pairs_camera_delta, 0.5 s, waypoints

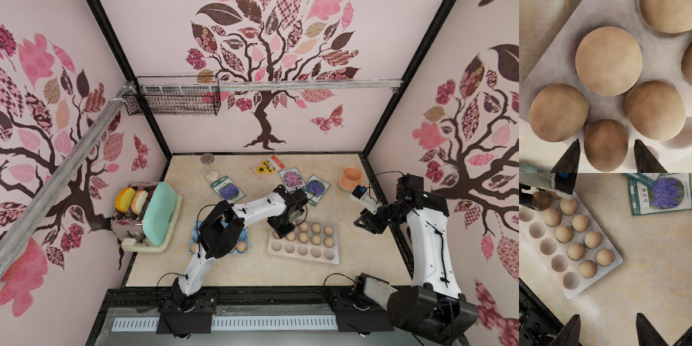R 353 160 730, -34 31 89, 70 -54 46, 49. L 83 247 881, 0 65 76, 57 63 -53, 50. Camera 888, -1 -64 -77

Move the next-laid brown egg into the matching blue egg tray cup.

R: position x=+0 y=+0 z=+0 grip=-1 | L: position x=+0 y=+0 z=+1 rotation rx=-0.1 ry=+0.1 rz=+0.0 grip=-11
